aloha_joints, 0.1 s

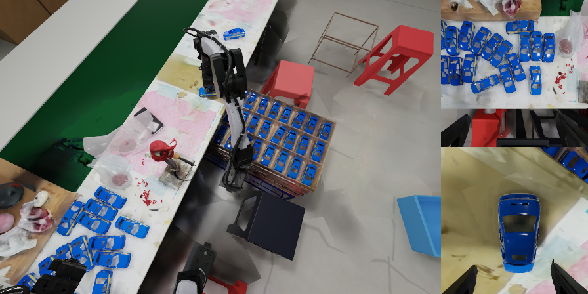R joints -48 128 107 -68 0 104, 293 -554 289, 2 0 -100, -47 88 -1, 78. L joints 12 76 99 -85 6 11, 272 270 549, 48 -1 -88, -1 -100 1, 92. Camera 0 0 1026, 14 -33 -93, -92 -39 0
[0.205, 1.332, 1.721, -1.476, 0.113, 0.187, 1.00, -0.837, 2.239, 1.862, -1.190, 0.002, 1.813, 0.85]

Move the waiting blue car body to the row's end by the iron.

[0.205, 1.332, 1.720, -1.476, 0.113, 0.187, 1.00, -0.839, 2.252, 1.786, -1.125, 0.004, 1.803, 0.85]
